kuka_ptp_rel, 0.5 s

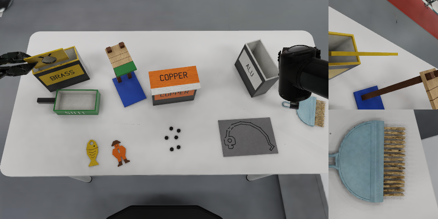R joints -93 -35 133 -65 155 -45 -57, 500 -465 52, -12 -40 -91, -96 28 0, 45. L joints -36 60 -28 -58 25 -20 -67, 553 408 202, 50 -69 -53, -86 -35 -36, 4. Camera 145 8 848, 37 -1 -93, 0 -100 1

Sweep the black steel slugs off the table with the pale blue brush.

R: PTP_REL {A1 5.43, A2 1.47, A3 -1.01, A4 7.27, A5 -0.13, A6 4.11, A7 1.81}
R: GRIP(41.5)
L: PTP_REL {A1 -7.29, A2 -8.37, A3 -1.67, A4 17.23, A5 -5.93, A6 -8.66, A7 -2.94}
L: GRIP(17.6)
